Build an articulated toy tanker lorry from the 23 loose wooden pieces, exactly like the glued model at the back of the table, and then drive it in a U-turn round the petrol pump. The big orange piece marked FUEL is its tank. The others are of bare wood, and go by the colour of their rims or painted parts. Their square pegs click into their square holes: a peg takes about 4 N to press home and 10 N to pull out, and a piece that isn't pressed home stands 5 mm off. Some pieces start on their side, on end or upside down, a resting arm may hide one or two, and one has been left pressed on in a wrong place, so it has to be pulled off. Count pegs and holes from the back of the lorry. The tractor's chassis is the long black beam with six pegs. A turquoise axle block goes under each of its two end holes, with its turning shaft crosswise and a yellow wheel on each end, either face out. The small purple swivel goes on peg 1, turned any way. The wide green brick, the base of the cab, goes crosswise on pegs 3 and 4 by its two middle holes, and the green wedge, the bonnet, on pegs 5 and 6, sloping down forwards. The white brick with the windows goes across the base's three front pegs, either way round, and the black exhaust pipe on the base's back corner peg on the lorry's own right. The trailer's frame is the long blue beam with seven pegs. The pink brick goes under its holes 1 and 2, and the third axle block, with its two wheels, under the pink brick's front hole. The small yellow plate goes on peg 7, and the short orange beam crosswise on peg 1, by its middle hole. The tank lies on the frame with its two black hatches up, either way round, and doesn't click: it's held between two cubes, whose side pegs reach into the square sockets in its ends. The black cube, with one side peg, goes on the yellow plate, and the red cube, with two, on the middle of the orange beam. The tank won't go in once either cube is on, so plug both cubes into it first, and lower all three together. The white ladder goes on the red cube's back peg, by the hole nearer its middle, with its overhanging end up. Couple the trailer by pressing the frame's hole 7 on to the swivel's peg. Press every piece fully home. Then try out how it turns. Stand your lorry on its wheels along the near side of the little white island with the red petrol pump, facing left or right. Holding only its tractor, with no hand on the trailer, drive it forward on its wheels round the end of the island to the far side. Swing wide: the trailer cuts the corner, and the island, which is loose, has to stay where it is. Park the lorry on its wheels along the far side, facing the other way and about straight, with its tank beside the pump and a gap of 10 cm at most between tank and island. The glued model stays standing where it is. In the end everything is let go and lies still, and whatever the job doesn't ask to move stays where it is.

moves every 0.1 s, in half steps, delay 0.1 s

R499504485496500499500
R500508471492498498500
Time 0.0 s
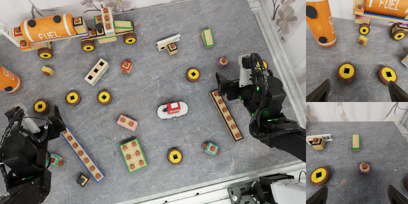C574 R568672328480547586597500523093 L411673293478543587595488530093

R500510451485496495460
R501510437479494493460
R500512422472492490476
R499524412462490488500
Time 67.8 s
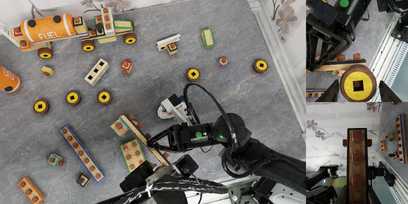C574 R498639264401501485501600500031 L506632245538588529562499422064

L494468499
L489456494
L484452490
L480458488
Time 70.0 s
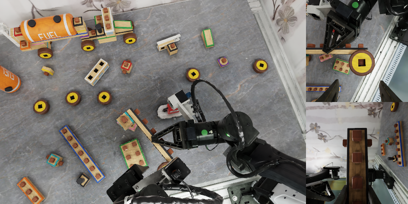C574 R502637267400501491500600504031 L501622245539586533565500424064

R558536527514524481490 L458564561498486502507
R550538525513522478490 L471564559498490500500
R548544525511522476490 L475560560501488496500
R548546525510522473490 L476554562501486494500
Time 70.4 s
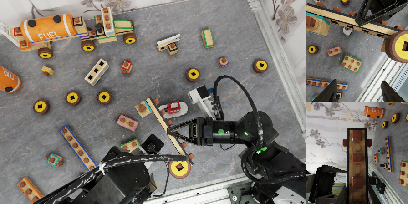C574 R511637272400505505506599513031 L492631254532588535574501432071

R548546523510524473490 L476554566503484495500
R547546520508522471490 L475554570503482495500
R547548520509522469490 L475560570503480495500
R547546520507522469490 L472564572501480496500
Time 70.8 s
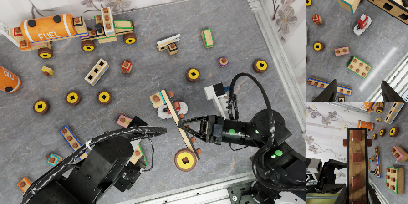C574 R519639277403513519517597520031 L485638263528587540581501442071

R544542522509520469490 L472570574501478496500
R542534521509520469490 L469570575500476498500
R542528521511518470490 L468570573501476496500
R542518521513518468490 L466568574501474496500
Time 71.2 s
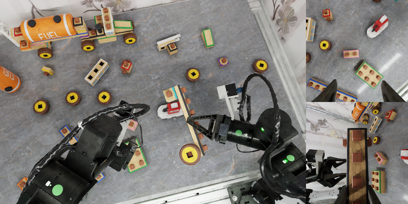C574 R526644281408524532532592521031 L480646272523587544588501452071

R542516521513516468490 L462568574501474496500
R540516521511516468490 L462568574500474498500
R543518519510514465490 L458570573500474498500
R543518519508514465490 L455570574500474498500
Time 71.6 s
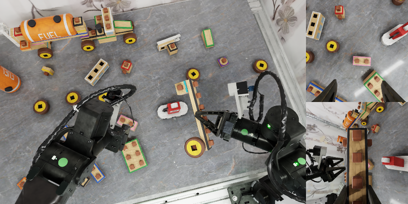C574 R532645285416534543546585523031 L474654283518587546593500464071

R545516518510514465490 L454570572500474498500
R547516518508512463490 L452570571500474500500
R549518519508512461490 L452570570500476500500
R543514517506510462490 L458562563502480500500
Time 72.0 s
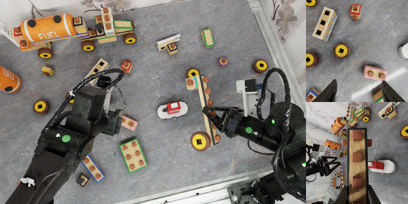C574 R539647289427544552561576522031 L467663293512587548597499477071

R549516521505510458490 L459560565502480498500
R556520524502510453490 L461558569504482499500
R565522528501512447490 L466560564504484499500
R569526529498510444490 L471558557506486499500
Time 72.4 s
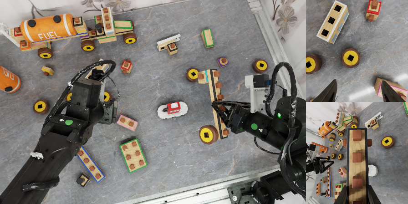C574 R547647293440553560576562521031 L461672300507588547599500486071

R572528526494506441490 L483550543506490499500
R576528527492504441490 L489544534504494499500
R578526527490502441490 L491532525
R580524525488500442490 L490524518
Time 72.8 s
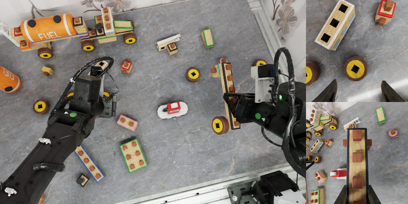C574 R558650300460568562590540514031 L459678305505587549600500490071

R582524526483496445490 L491518514
R577524523482494451490 L491516512
R555520512484492462490 L490518510
R544518505486492470490 L490518510
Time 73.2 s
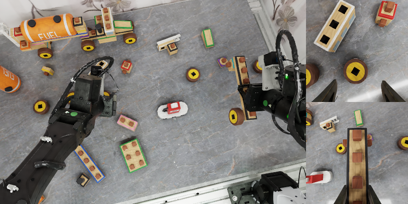C574 R570653306480578559598517511031 L459679306505587550600500490071

R536516502487492477490 L490516506
R536512504486492481490 L495508503
R532510503487494483490
R524508501489494485490
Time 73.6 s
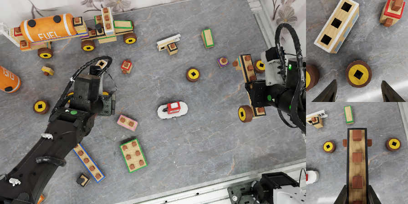C574 R576654309488582556599507512031 L458681307504587549600500492071

R517510497488494489490
R517510497488494491490
R517510497488496491490
R517510497490496492490
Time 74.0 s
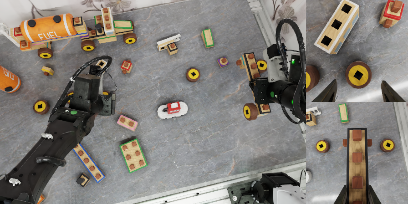C574 R580654310491584554599502513031 L458681307504587550600500492071

R513508495489496494490
R508508493491496496490
R504506493490496498490
R500506490490496498490
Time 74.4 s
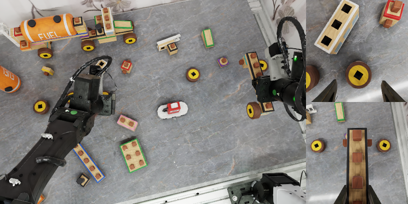C574 R582655311493585553599499513031 L458681307504587550600500492071

R500506490492496498490
R498506489492496500490
R498506489492496500490
R498506491492498500490
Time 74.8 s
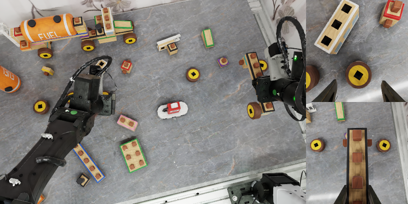C574 R582655311494585552599499514031 L458681307504587550600500492071

R497504493494498501490
R499504496
R499502496
hold
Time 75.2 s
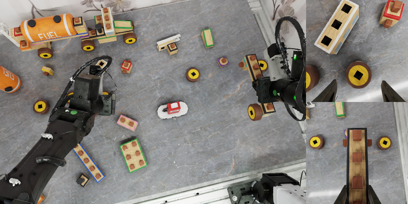C574 R582656310494587550599499514031 L458681307504587550600500492071

hold
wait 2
L500516502
L501526506
L501530506
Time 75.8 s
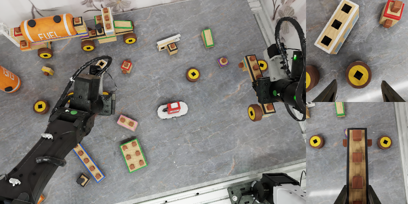C574 R582656310493587549599499515031 L458681308504587550600500492071

L500534508
L500528508
L500526510
L500524508
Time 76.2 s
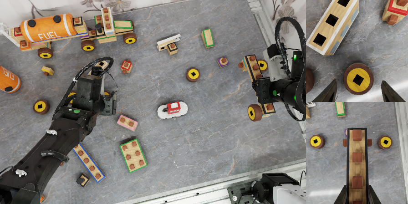C574 R582656310493587549599499515031 L458685308504587549600500492071

L499520506
L499520506
L498522508
L498522508
